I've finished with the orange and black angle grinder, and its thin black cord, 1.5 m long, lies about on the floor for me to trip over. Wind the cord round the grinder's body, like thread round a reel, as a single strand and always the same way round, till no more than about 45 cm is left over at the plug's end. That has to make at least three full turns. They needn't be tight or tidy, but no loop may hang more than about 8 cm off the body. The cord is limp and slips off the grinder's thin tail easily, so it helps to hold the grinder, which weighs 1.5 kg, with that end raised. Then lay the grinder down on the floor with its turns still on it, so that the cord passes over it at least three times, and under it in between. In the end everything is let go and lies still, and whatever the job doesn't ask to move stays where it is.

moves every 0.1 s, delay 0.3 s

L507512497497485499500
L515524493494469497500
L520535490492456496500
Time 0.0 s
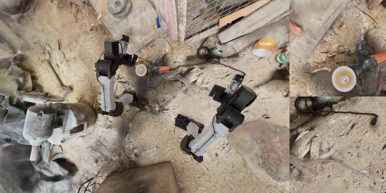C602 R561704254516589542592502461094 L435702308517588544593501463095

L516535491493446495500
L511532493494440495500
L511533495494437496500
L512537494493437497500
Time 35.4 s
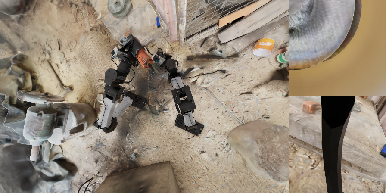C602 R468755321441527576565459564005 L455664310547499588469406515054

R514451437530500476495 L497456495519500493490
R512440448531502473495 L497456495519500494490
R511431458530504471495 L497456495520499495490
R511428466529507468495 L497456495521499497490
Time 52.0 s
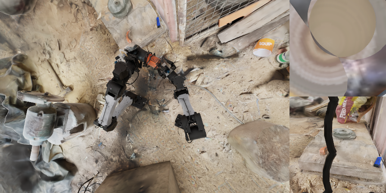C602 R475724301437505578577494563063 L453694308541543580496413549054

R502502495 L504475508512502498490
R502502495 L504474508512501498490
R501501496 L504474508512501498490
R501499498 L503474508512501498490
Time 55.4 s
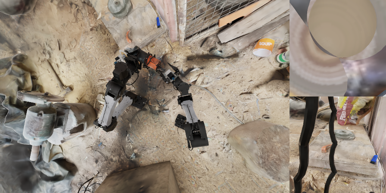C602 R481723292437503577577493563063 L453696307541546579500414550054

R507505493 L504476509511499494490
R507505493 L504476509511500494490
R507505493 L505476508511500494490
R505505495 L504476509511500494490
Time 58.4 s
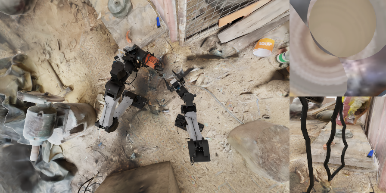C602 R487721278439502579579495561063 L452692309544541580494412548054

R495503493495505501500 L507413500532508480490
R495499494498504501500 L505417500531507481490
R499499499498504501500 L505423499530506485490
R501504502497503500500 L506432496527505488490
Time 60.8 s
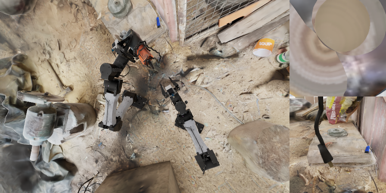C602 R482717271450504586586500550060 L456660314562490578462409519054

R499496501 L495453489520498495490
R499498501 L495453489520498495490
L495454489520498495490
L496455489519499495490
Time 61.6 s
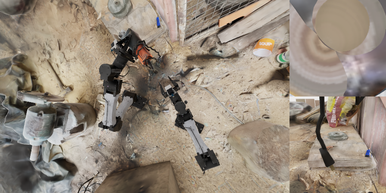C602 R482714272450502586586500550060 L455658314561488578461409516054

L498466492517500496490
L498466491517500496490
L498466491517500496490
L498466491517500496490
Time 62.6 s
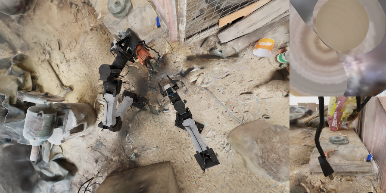C602 R480712273449498586586500551060 L455657314561487578461409516054

R487453513516500510495 L498466491517500496490
R486462515512500508500 L498466491517500496490
R485470517507500505500 L498466491517500496490
R484479520504501503500 L498466491517500496490
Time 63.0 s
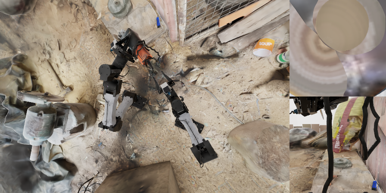C602 R474697278448477583585500553050 L455657314561487578461409516054

R486488518501501501494 L498466491517500496490
R488495515500501500494 L498466491517500496490
R494500510499501499491 L498466491517500496490
R497503506499501498493 L498466492517500496490
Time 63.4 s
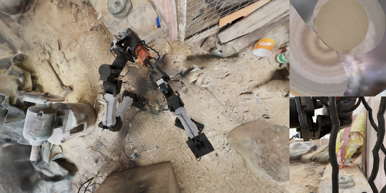C602 R469687284449467580584500554048 L455657314561487578461409516054

R498504504498501498486 L498466492517500496490
R498505504498501498490 L498465492517500496490
R498505504498501498468 L498464492517500496490
R498507504498500497472 L498463491517500496490
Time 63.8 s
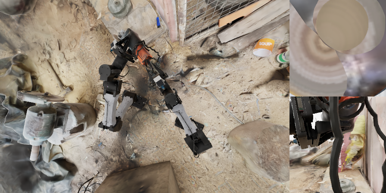C602 R466684287450465579584501554034 L455657314561487578461409516054

R499508504497500497490 L498463491517500496490
R499508503497500497500 L498463491517500496490
R499508503497500497500 L498463491517500496490
R499508503498500497500 L498463491517500496490
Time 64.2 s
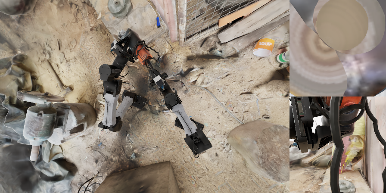C602 R466683287450465579585501553003 L455658314561488579461409516054

R499508503498500497497 L498463491517500496490
R499508503498500498497 L498463491517500496490
R499507503498500498497 L498463491517500496490
R499507502 L498463491517500496490
R499506502 L498463491517500496490
R499506502 L498463491517500496490
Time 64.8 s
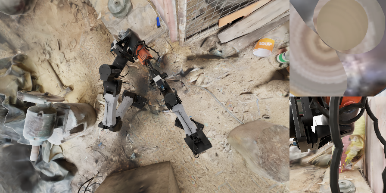C602 R465683288450465579585501553003 L455658314561488579461409516054

R499505501 L498463491517500496490
R499505501 L498463491517500495490
R499505501 L498463492516500495490
R500504501 L497464492516500495490
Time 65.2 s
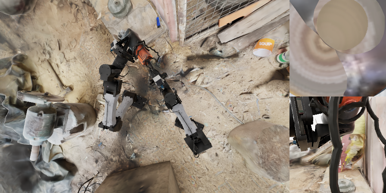C602 R465683288450466580585501553003 L455658314561488579462409515054

R500504501 L497464492516500495490
R500503500 L498463491516501495490
R500503500 L499464491516501495490
R500502500 L499464491516501495490
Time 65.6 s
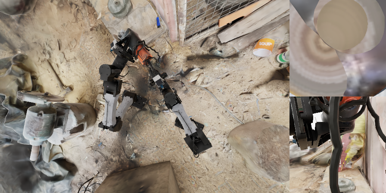C602 R465684288450467580585500553003 L455658314560488579462409515054

R500502500 L499464491516501495490
L499464491517501495490
L499464491517501495490
L499464491517501496490
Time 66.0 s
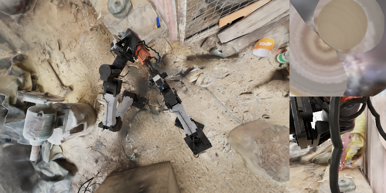C602 R465684288450467580585500553003 L455658314560488579462409515054

R508489485498504504497 L499464491518501497490
R516479470496507508497 L499464491519500498490
R523467459495510512497 L498464491519500499490
R528456456495512516497 L498464491521499501490
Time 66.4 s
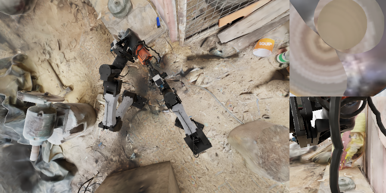C602 R465685288450468580585500553003 L455658314560488579461409515054

R530442466495511518497 L498464491523498504490
R530436475493508519497 L498464492525497507490
R528425482494506520497 L498464492527496510490
R526419482494503520497 L498464492528496511490
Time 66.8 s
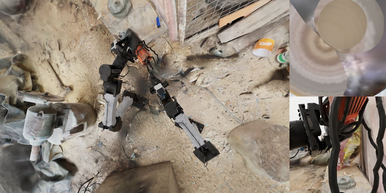C602 R468677276456469584587509548003 L455658314561488578461410516054

R523421484494501519497 L498464492529496511490
R521425486494500518497 L498464492528496511490
R519429493495499515497 L498464492527496510490
R515435500496497512497 L498464492526496508490
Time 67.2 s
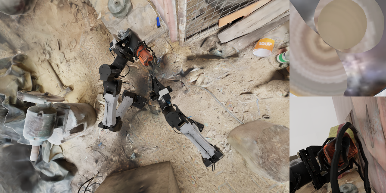C602 R474655270466467588586526543003 L455658314561488578467406511054

R513438506497496509497 L498464492525497507490
R513437506499495508497 L498464492524497506490
R515437507500493508497 L497465492524497506490
R517438509501491508497 L498465492524497505490
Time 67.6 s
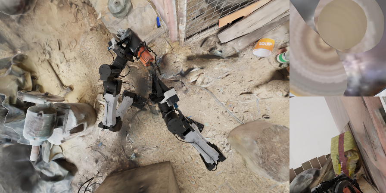C602 R479632270471466590582539541003 L455657314561487578474404505054

R525454517501489506497 L498465492523498504490
R528469524501485504497 L498465492522498503490
R528484529500483503497 L498465492522498503490
R523487529501480502497 L498465492521498502490
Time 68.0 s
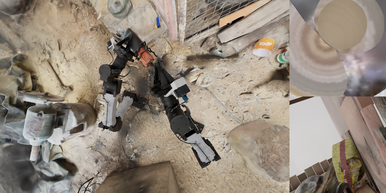C602 R486613277472465589579544542003 L455657314561487578478403501054

R518494524500478501497 L498465492519499500490
R518499519499479499497 L498465492517500497490
R516506513498480498497 L498465492515501494490
R515510510498481497497 L498465492513501492490
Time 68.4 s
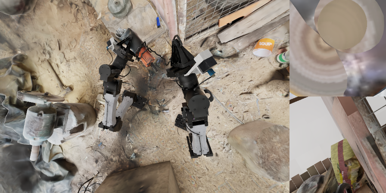C602 R500612293467469589575548545003 L455657313561487578481402499054

R511518508498483494497 L498465492511502489490
R509524507498484492497 L497465492509502487490
R500537501496487488497 L497465492507503484490
R494549497495490484497 L498465492506504482490
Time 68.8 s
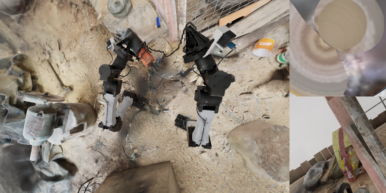C602 R510622304454480587569553549003 L455657313561487578481402499054

R489557492495492481497 L498466492505504481490
R489556486496494479497 L498466492504504480490
R490526481502496484497 L498466492507503484490
R493498481507497489497 L497466492510502487490
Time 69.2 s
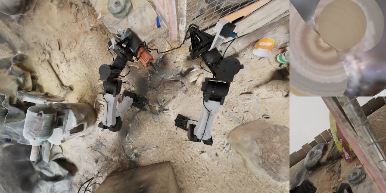C602 R513640310444496583568554549003 L455657313561487578472404506054

R494481483510498493497 L497466493512501490490
R495476485510498495497 L498466492513501492490
R495476486510499496497 L498466492514501493490
R495475486510499497497 L498466492514501493490
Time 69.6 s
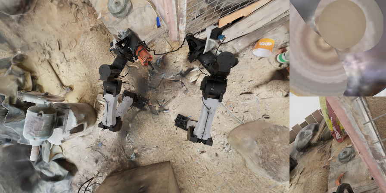C602 R512657309441511580573551546003 L455657313561487578464408513054

R496476487509499498497 L498466492515500494490
R496481491507499499497 L498466492515500495490
R498488497505499499497 L498466492516500496490
R499495502 L497465492516500496490
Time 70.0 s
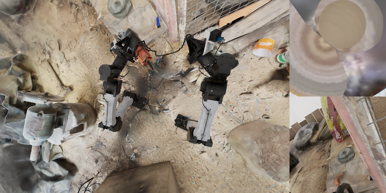C602 R511655307441510580574547548003 L455657313561487578462409515054

R500499503 L498466492516500496490
R500501503 L498466492516500496490
R500503504 L498465492517500496490
R500504504 L498465492517500496490
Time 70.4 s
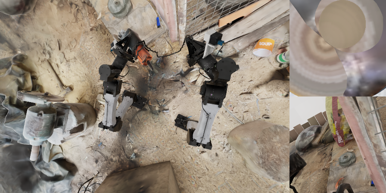C602 R510650305441506580574543552003 L455657313561487578461409516054

R501504504 L498466492517500496490
R501504504 L498466492517500497490
R501504503 L498466492516500497490
R501502501 L498466492516500497490
L498466492516500497490
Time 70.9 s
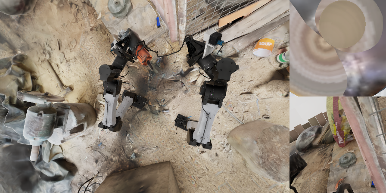C602 R510650305440506580574543552003 L455657313561487578461409516054

L498466492516500497490
L498467492516500497490
L498467492516500497490
L499468492516500497490
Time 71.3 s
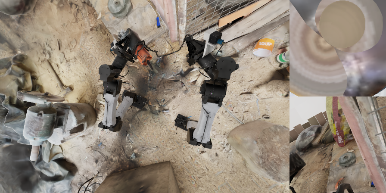C602 R510650305440506580574543552003 L455657314561487578460409515054

L499468492516500497490
R497524500497499495497 L499468492516500496490
R494547500494498489497 L499468491516500496490
R491569499492496485497 L499468491516500496490
R489577497491495482497 L498468492516500496490
R490575495492495481497 L497468492516500496490
R490571493494495480497 L498468492516500496490
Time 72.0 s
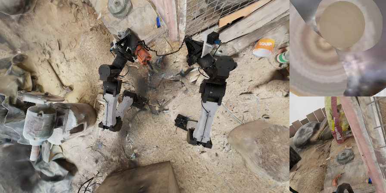C602 R509657306439511579575541552003 L455657314561487578460409515054

R489570491494495479497 L499468491516500496490
R488571491493495479497 L499468492516500496490
R486570491493494478497 L497468492516500496490
R485571491492494478497 L497468492516500496490
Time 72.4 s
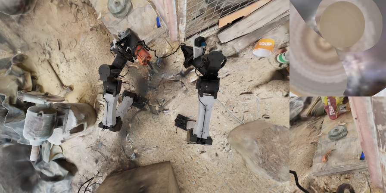C602 R507679307439528574578535552003 L455657314561487578460409515054

R485575491491494478497 L498468492516500496490
R486580493489494478497 L499468491516500496490
R487584494487494478497 L498467492516500496490
R487585494487494478497 L497468492516500496490
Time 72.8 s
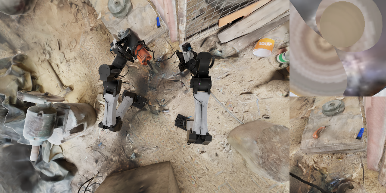C602 R500701305442547567581521555003 L455657314561487578460409515054

R487583492487495478497 L497468492516500496490
R487582491488495478497 L499467492516500497490
R490575493490496481497 L499467492516500497490
R492569495492497484497 L499467492516500496490
